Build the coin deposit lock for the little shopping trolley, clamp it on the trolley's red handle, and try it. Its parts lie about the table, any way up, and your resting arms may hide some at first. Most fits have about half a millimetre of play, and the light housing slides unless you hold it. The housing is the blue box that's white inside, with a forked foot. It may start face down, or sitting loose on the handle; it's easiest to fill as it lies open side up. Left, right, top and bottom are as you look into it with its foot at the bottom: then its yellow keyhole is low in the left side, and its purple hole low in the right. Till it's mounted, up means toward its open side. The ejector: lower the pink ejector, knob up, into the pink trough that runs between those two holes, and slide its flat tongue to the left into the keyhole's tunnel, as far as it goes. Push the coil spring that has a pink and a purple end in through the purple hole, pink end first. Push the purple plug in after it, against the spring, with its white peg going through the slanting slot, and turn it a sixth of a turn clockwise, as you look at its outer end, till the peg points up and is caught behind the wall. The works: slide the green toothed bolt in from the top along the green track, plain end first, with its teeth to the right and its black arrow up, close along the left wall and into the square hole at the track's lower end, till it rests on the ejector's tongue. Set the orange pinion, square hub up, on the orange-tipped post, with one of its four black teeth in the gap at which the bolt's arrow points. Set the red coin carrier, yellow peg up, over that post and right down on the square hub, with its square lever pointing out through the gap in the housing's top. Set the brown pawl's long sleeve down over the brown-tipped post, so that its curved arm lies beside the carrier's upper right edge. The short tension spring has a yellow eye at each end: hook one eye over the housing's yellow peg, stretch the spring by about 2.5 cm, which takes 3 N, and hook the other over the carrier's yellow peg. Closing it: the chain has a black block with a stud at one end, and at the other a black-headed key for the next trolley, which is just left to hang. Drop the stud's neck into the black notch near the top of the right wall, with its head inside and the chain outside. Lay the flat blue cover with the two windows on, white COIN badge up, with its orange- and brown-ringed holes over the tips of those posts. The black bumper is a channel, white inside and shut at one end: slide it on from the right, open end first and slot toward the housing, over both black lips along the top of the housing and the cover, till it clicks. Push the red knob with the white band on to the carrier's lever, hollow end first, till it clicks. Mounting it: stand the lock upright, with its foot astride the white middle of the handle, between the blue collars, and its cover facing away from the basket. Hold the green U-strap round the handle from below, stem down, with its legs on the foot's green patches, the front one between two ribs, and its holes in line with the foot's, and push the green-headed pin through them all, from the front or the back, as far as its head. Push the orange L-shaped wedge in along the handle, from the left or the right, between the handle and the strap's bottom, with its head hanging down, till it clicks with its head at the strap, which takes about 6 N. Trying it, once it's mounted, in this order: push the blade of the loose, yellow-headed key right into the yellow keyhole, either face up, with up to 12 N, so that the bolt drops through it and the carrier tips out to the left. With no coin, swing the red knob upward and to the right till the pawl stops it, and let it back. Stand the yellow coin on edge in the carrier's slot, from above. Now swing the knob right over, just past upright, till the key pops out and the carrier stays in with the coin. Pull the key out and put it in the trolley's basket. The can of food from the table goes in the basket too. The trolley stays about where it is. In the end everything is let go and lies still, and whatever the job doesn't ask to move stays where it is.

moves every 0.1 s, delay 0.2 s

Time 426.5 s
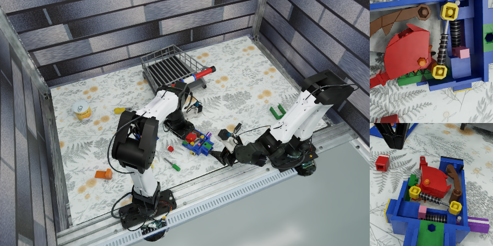C554 R525721383425544550549486586065 L495719388526597496570479431000

R510510497505482470500 L494500496494495474500
R511509495503482470500 L495501500496495474500
R512507495502481471500 L497502507498494473500
R513506494500481471500 L498504511500494473500
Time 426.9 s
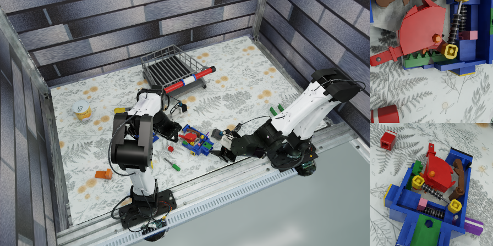C554 R526721384431559543533472590065 L489720387547588495569460440000

R515505494499480472500 L499506515502493473500
R517505493497479472500 L499505518504492474500
R519504492496479473500 L502509527506492474500
R520503491494479474500 L503512535507491475500
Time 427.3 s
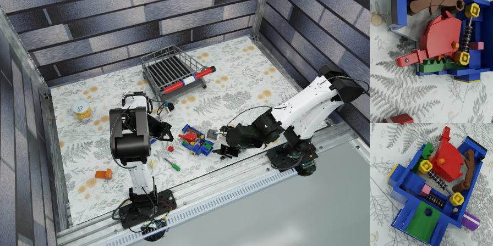C554 R527720385441573534512466593065 L485724391565576501565445447000

R518503490495483480500 L506508529506494481500
R520502490493483481500 L507501518505497487500
R521501490491482481500 L507494509503499491500
R522497490489481480500 L506494503500499493500
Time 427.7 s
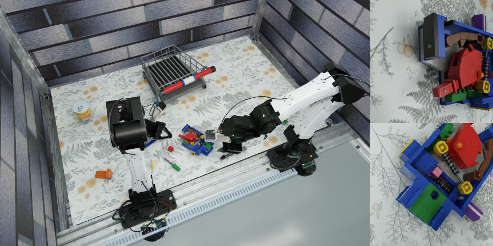C554 R531720384452584523492469595065 L484729399576564510559438448000

R523495488487479480500 L505496500499499494500
R527496485485478481500 L504497500498499495500
R530498484483477481500 L503498499498500496500
R526506483485481484500 L502500498497500498500
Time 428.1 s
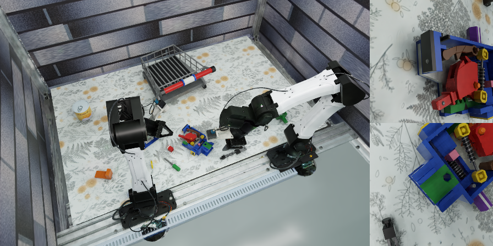C554 R534717385462592510475479595065 L485727400579560512557437447000

R519510483488485488500
R513513483491489492500
R510514486492492493500
R509515488493495493500
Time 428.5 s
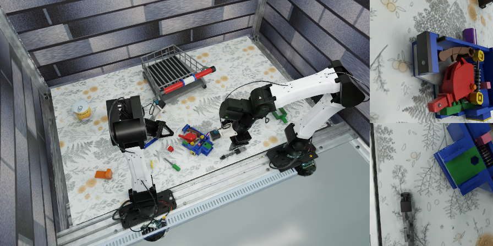C554 R539718383471596497461491592065 L486727400580559511555435448000

R508516490494496494500 L499499502
R507516490494496495500 L499499502
R507514491494496495500
R506511491494497495500
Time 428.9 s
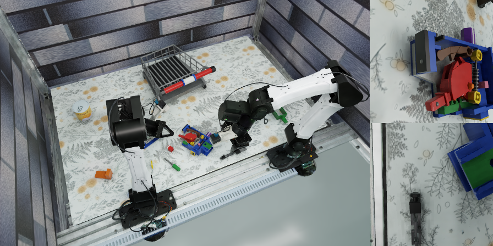C554 R539721382473596495459494591065 L486727400580559511555435449000

R505508492495497496500
R506507492495498496500
R507506492495498496500
R508506492495498495500
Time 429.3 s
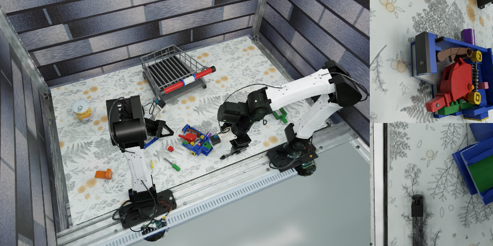C554 R539723382473596493458494590065 L486727400580559511555434449000

R508506493496498495500
R508506494496498496500
R507504496497499496500
R505502497498499497500
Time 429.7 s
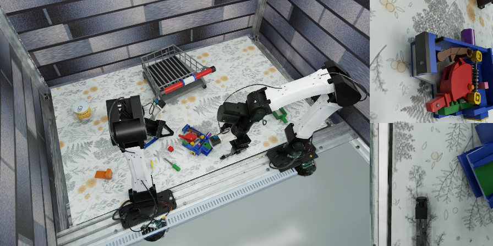C554 R539724381475596491456497590065 L486727400580559511555434449000

R503501499
hold
hold
R499498501
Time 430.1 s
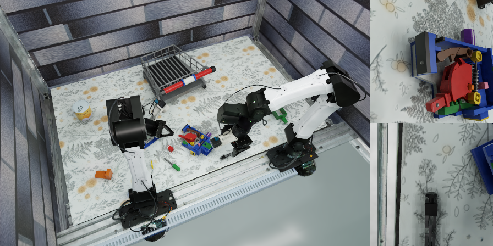C554 R541725380478597488456501590065 L486727400580559511555434449000

R498498501
R498498501
R498498500
R498498500
R498498500
R498498500
R498498500
R498498500
R498499500
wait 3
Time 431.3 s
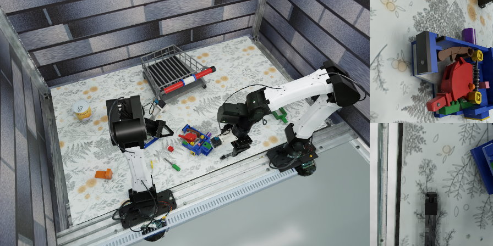C554 R541724380478597488456501590065 L486727400580559511556435448000

R499500501501501501464
R499500501501501501464
R499500501501501501481
hold
hold
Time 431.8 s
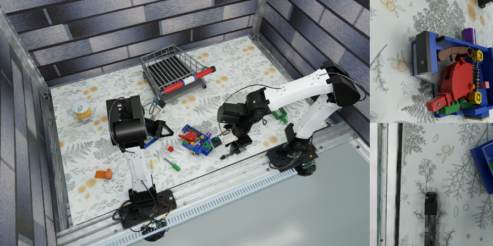C554 R541724380478597489456500590030 L486727400580559511556435448000

hold
R494509499500501502500
R490515498500501503500
R491517498
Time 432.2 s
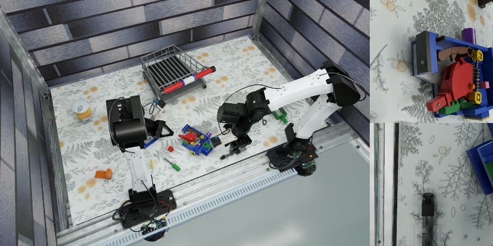C554 R540724380476597489457499590030 L486727400580559511556435448000

R494521497
R496520496
R498520496
R500518497
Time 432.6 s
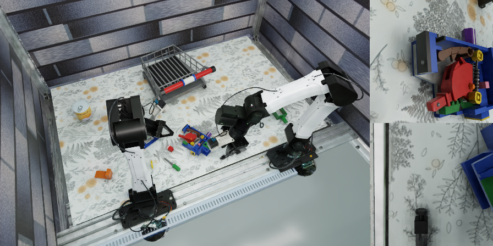C554 R537728380473596490458498591030 L486727400580559511556435448000

R501515497
R503515497500500498500
R504515497500500497500
R506516497500500496500
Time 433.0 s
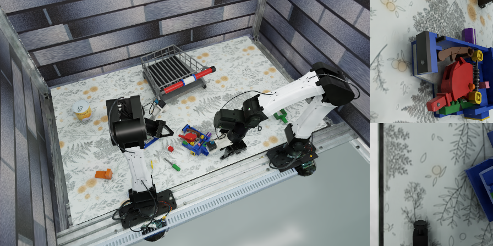C554 R536732380473596490458498591030 L486727400580559511556435448000

R506516498500499496500
R506513498500499496500
R506510498500499497500
R506508498
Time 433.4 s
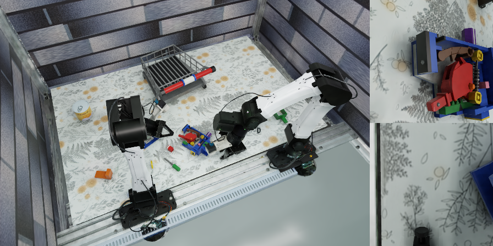C554 R536734379474596490458498591030 L486727400580559511556435448000

R506508498
R506507498500499497500
R506507498500499497500
R505506498
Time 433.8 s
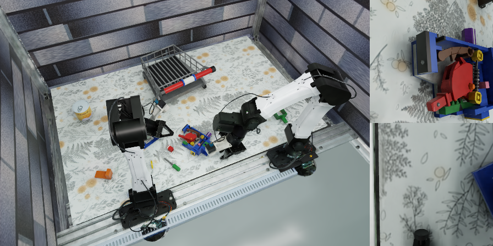C554 R537735379474596490458498591030 L486727400580559511556435448000

R505505499
R503503500
hold
hold
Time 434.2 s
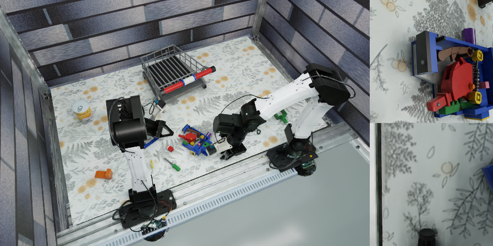C554 R538736379476597490458499591030 L486727400580559511556435448000

hold
R500500500500500500478
R500500500500500500478
R500500500500500500489
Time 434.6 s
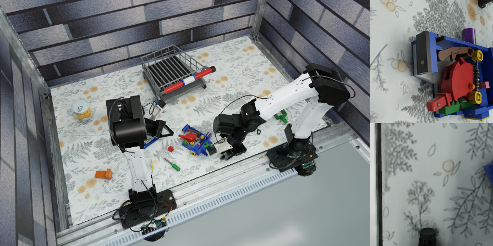C554 R538736379477597490458499591019 L486727400580559511556435448000

hold
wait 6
R503479501
R506459503
R511439505
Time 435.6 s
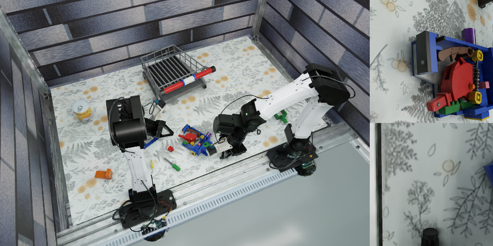C554 R538736379477597490458500591011 L486727400580559511556435448000

R512427506
R519427508
R525433510500499496500
R514452518500495494500
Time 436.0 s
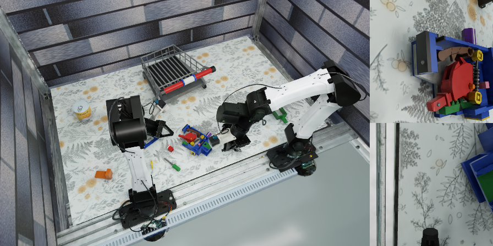C554 R539716380472596490458497591011 L486727400580559511556435448000

R501469525501490493500
R492484527501488494500
R485492526500485495500
R480492527499483497500
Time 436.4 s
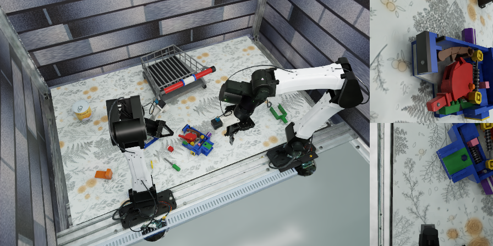C554 R538704388477597491456497590011 L486727400580559511556435448000

R476489528499482500500
R475491530499482501500
R477492530498482501500
R478493530498482501500
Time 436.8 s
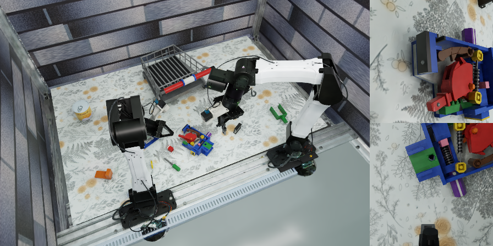C554 R530704399482598490445499583011 L486727400580559511556435448000

R478495531498483501500
R480496531497483502500
R481497532497483501500
R482500532496483502500
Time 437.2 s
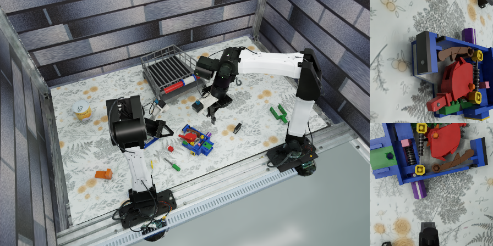C554 R521704411483598488434498575011 L486727400580559511556435448000

R482504530496483502500
R486505523496485502500
R487514505496489501500
R487521489496492501500
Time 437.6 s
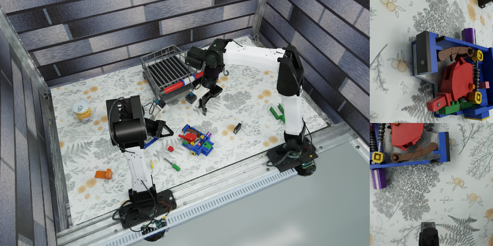C554 R514707424484597485425498566011 L486727400580559511556435448000

R488522482496495501500
R487526479497497501500
R486525482497498502500
R486523485497500502500
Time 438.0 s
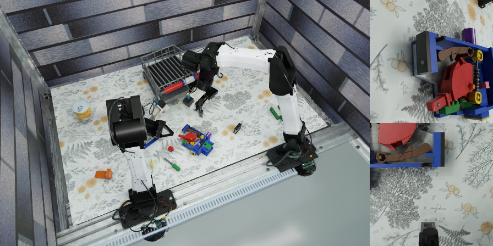C554 R512714421485597483421499561011 L486727400580559511556435448000

R487519488497501502500
R491514491497501501500
R494512492497501500500
R495510492497501501500
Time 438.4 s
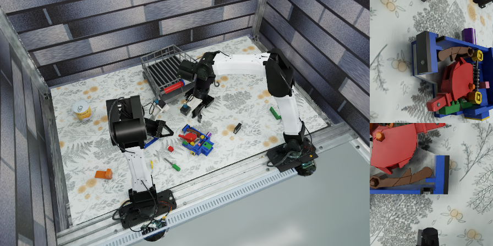C554 R508720418484597483420498560011 L486727400580559511556435448000

R496510491497501500500
R496511491497501500500
R496510491497501500500
R497511491497501499500
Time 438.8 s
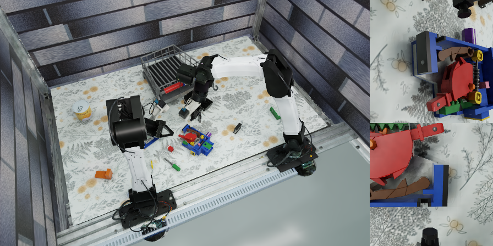C554 R507722417483597483421497561011 L486727400580559511556435448000

R498511491497501499500
R499508493497501499500
R500505494497501499500
R500503495497500499500
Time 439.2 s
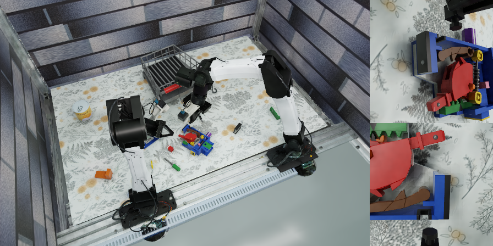C554 R506725416484597483421497561011 L486727400580559511556435448000

R500502495497500499500
R501502495497500499500
R501502495497500499500
R500501496
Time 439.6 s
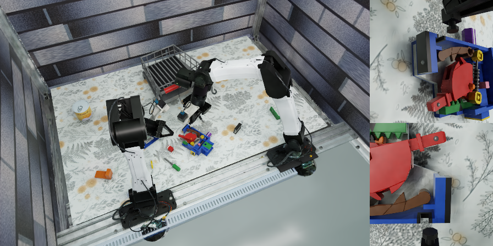C554 R506725416484597483421498561011 L486727400580559511556435448000

R500501496
R499500498
R499498498
R500498499
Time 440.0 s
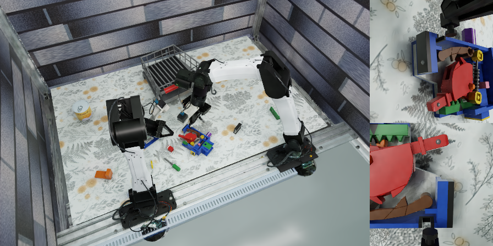C554 R506726415484597481421499561011 L486727400580559511556435448000

hold
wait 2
R501502500500498498500
R501505499501496496500
R501504500501496496500
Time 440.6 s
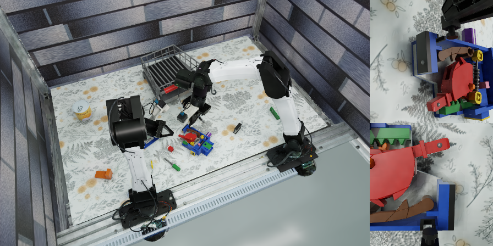C554 R506726415484597480421499561011 L486727400580559511556435448000

R501503500501497497500
R503501502502498498500
R502500503
R501500503502498500500
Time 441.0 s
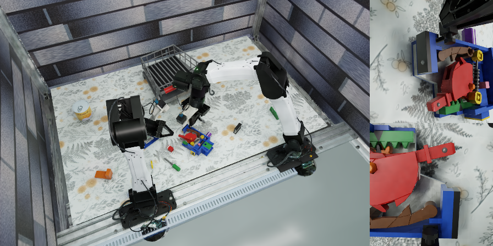C554 R506727414487597479420502560011 L486727400580559511556435448000

R501500503502498500500
R501500503
R501500503
R501500503
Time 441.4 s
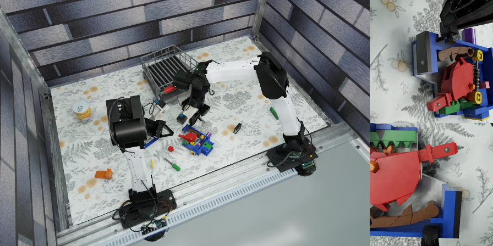C554 R506727414487597479419502559011 L486727400580559511556435448000

hold
hold
hold
hold
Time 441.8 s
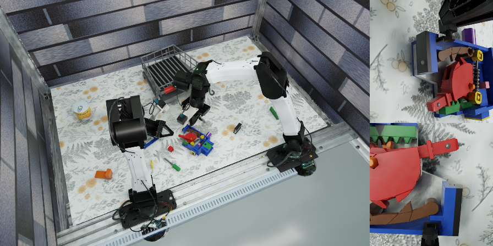C554 R506727414488597480419502558011 L486727400580559511556435448000

R501502500500501499500
R502505499
R503506499500502499500
R502507499
R501509499
R501510499
R501512499499503499500
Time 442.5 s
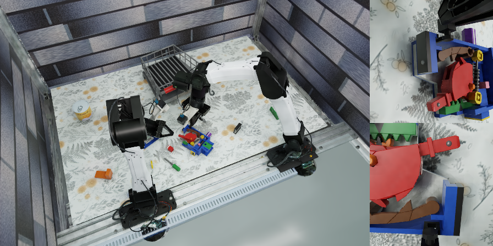C554 R506728414488597481419502558011 L486727400580559511556435448000

R501512499
R500510499499502499500
R500509499
R500509499499500499500
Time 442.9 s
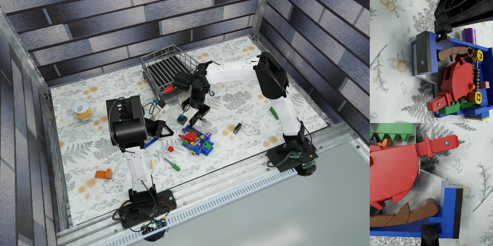C554 R506729415488597481419501559011 L486727400580559511556435448000

R501509499
R501508499
R500507499
R501507499
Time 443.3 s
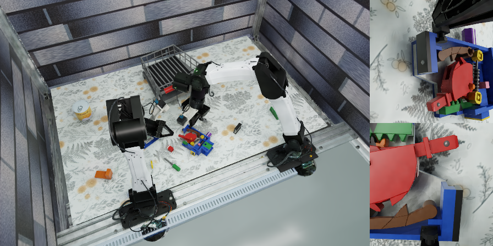C554 R506729415488597481419501559011 L486727400580559511556435448000

R501506499
R500503499
R500500500
hold
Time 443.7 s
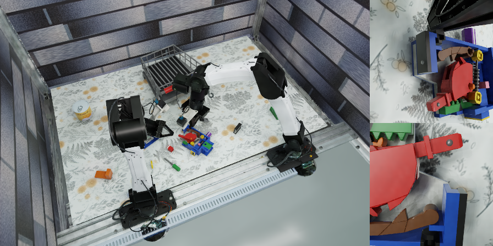C554 R506731415489597480419503559011 L486727400580559511556435448000

R500499500
R501498500
R501497500
R500497500
R500497500500500500505
R500497500500500500505
R500497500
R500497500
R500497500
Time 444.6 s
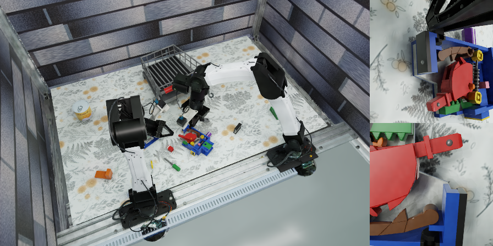C554 R506731415489597480419502559015 L486727400580559511556435448000

R500497500
R500497500
R500497500
R500498500
R499498501
R499498501
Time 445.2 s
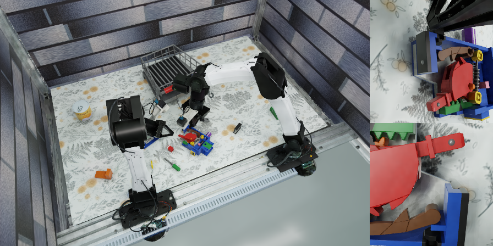C554 R507731414489597480419503559015 L486727400580559511556435448000

R499498500
hold
hold
hold
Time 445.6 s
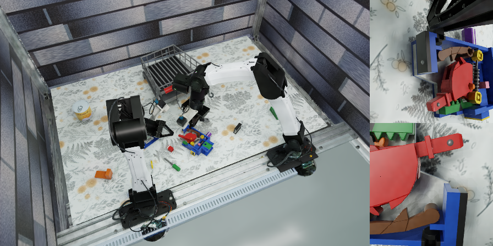C554 R506731414489597480419503559015 L486727400580559511556435448000

R502487503 L494492487500502507530
R503475505 L487484474501505514530
R513469498506499501500 L482480470501507519519
R525467490511498502500 L480482470499508522500
R529473489512498502500 L484493475496506518500
R525480484517498504500 L482496480496507520500
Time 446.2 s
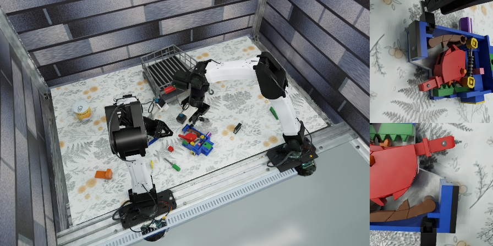C554 R509725414489598483419501559015 L482721395571569511562446443029

R520491482521499506500 L480494483497508522500
R521498479525501509500 L476489487499509525500
R516496482526502513500 L475488489500510527500
R509493487527505518500 L475490491499510528500
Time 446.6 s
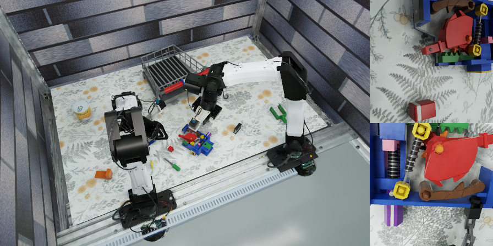C554 R520720405488599499416491553015 L477720391557582506568457441029

R504492490526506522500 L474492492498510528500
R504493490524508524500 L472492496499509528500
R503492491522509526500 L471492500499509529500
R501490492520510529500 L471493506500509529500
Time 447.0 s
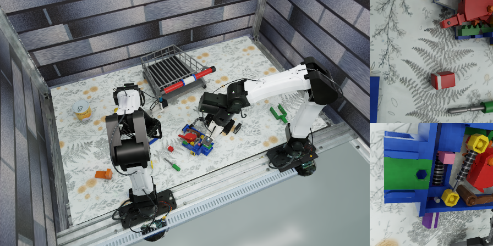C554 R527720397475594521418468546015 L470717391536593502570474434029

R500489493518510531500 L471494512500509529500
R498489495514510530500 L475508513500506524500
R495488498511510528500 L480519512498504518500
R493488500508510526500 L485525510498502513500
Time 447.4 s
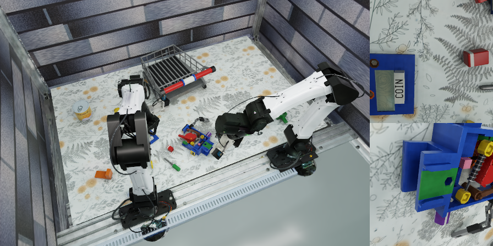C554 R532721391457582537427444540015 L464715395512599502568493427029

R493488501506509522500 L489524509499502510500
R496490499505509524500 L493516505500501507500
R497491498504508526500 L495509503500501505500
R498492497504507525500 L496505501500501504500
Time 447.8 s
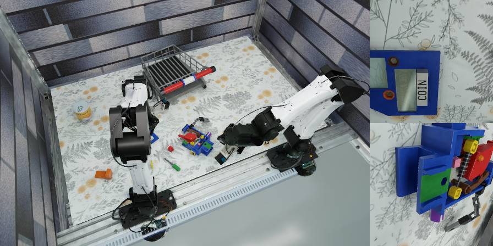C554 R532721389446571545440430538015 L461721398504600500568497426029

R494492500502507524500 L497504500499501504500
R489490501501508523500 L497504499499501503500
R488493501500507522500 L498504498499501503500
R488496500500506521500 L498504498
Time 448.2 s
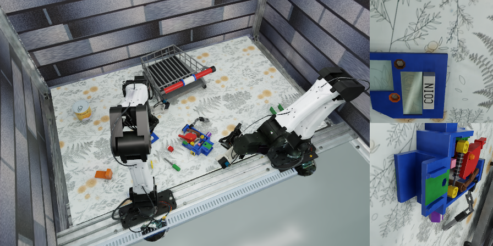C554 R533722388437560549452420537015 L461721398502600501567499426028

R490496501500505518500 L499503498
R492493501500505515500 L499502499
R493489501499504513500
R495490501499504510500
